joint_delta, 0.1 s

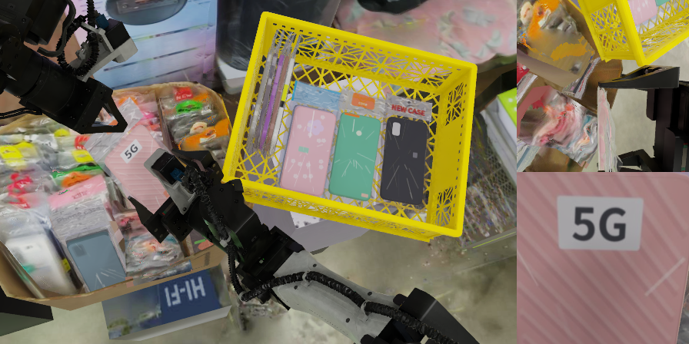R joints 46 87 35 31 -3 -1, 292 5 137, 61 71 -35, 76 -65 0, 94. L joints -24 118 125 -86 36 7, 342 51 231, -10 -59 -80, -53 -65 55, 1. Camera 51 -79 928, 30 -8 -95, -3 -100 8

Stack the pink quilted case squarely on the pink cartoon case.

R502502515512504507501 L500492500502504501499
